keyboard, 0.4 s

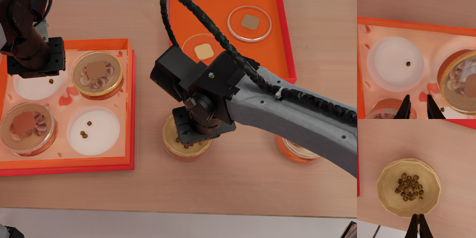R 40 633 244, -5 99 12, 96 2 27, 6. L -270 613 371, -7 98 20, 99 5 14, 24. Camera 725, 0 92 39, 100 0 0

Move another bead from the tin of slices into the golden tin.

R> a11 f18 s2 x6 L> a22 f40 w7 i1 e1
